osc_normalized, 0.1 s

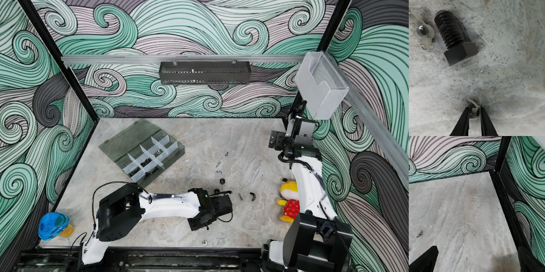R 400 -400 245, 76 -15 -64, -20 -98 0, 92. L 155 -58 14, 15 7 -99, 40 -92 0, 13. Camera -109 -85 866, 64 1 -76, 1 -100 -1

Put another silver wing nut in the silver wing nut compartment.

[0.000, 0.000, 0.000, 0.000, 0.000, 0.000, -1.00, 0.061, 0.025, 0.084, 0.012, -0.010, -0.047, 1.00]
